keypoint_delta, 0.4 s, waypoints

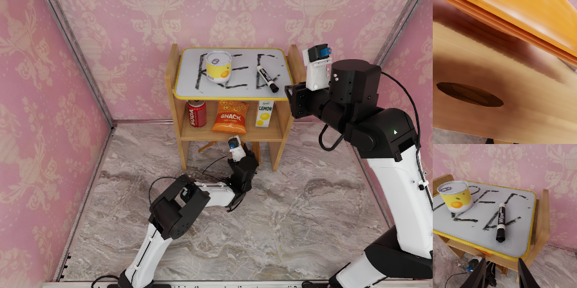R 191 379 487, -28 32 91, 95 -1 30, 36. L 102 743 595, 8 11 99, 90 -43 -3, 14. Camera 882, 0 77 63, 100 0 0

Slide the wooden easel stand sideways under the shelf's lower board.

R500500500504500501496500499 L499500500520490499481508501
